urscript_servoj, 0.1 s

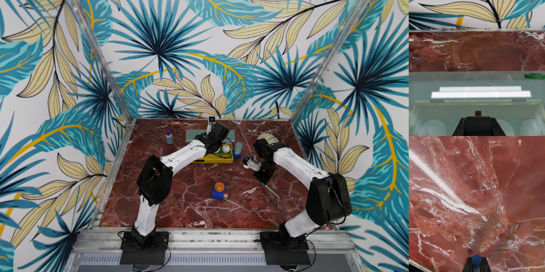R joints 17 91 65 -68 2 -32, 248 -237 90, -8 -5 -100, 75 -66 -3, 7. L joints -41 116 97 -28 -31 -29, 461 14 173, 78 1 -63, 0 -100 -1, 20. Camera -106 55 889, 62 -1 -78, 0 -100 1
servoj([0.2935, 1.5831, 1.1427, -1.1940, 0.0347, -0.5568]) # right
rq_move(235) # right
servoj([-0.7209, 2.0183, 1.6904, -0.4857, -0.5482, -0.5001]) # left
rq_move(199) # left

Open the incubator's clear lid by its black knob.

servoj([0.2968, 1.6375, 1.0594, -1.1227, 0.1120, -0.5635]) # right
rq_move(246) # right
servoj([-0.6916, 2.0752, 1.7962, -0.5169, -0.5159, -0.4740]) # left
rq_move(209) # left
